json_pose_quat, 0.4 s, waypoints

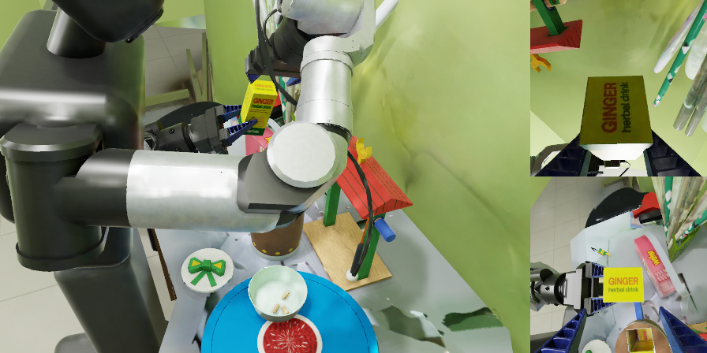R 325 147 421, -17 69 -70, 98 4 -21, 77. L 293 201 307, 95 -7 31, 1 99 17, 47. Camera 169 -611 851, 14 73 -67, 98 -19 0
{"right": {"position": [0.325, 0.147, 0.421], "rotation": [0.335, -0.668, -0.637, -0.190], "gripper": 0.077}, "left": {"position": [0.293, 0.201, 0.307], "rotation": [0.808, 0.073, 0.582, 0.045], "gripper": 0.047}}

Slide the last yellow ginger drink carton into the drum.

{"right": {"position": [0.318, 0.186, 0.384], "rotation": [0.350, -0.672, -0.625, -0.191], "gripper": 0.078}, "left": {"gripper": 0.001}}
